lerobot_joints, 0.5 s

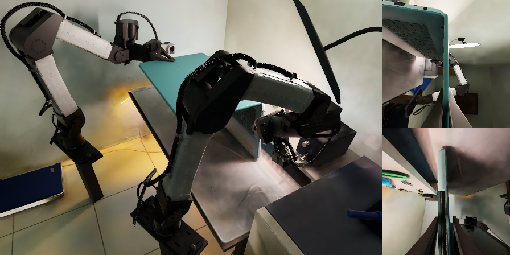R joints -28 106 81 -68 -51 80, 353 -269 142, 34 70 -63, -92 38 -8, 26. L joints 1 84 45 29 76 -82, 338 72 246, 26 -97 -4, 5 -3 100, 6. Camera -214 -503 632, 57 51 -65, 66 -75 0
{"right_j1.pos": -28.2, "right_j2.pos": 105.9, "right_j3.pos": 81.3, "right_j4.pos": -68.4, "right_j5.pos": -51.3, "right_j6.pos": 80.5, "right_grip.pos": 28, "left_j1.pos": 1.1, "left_j2.pos": 84.5, "left_j3.pos": 45.1, "left_j4.pos": 28.8, "left_j5.pos": 75.8, "left_j6.pos": -81.9, "left_grip.pos": 6}

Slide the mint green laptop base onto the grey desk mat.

{"right_j1.pos": -27.5, "right_j2.pos": 105.2, "right_j3.pos": 80.5, "right_j4.pos": -65.5, "right_j5.pos": -51.7, "right_j6.pos": 81.1, "right_grip.pos": 0, "left_j1.pos": 1.1, "left_j2.pos": 84.4, "left_j3.pos": 45.1, "left_j4.pos": 28.6, "left_j5.pos": 75.7, "left_j6.pos": -81.9, "left_grip.pos": 0}
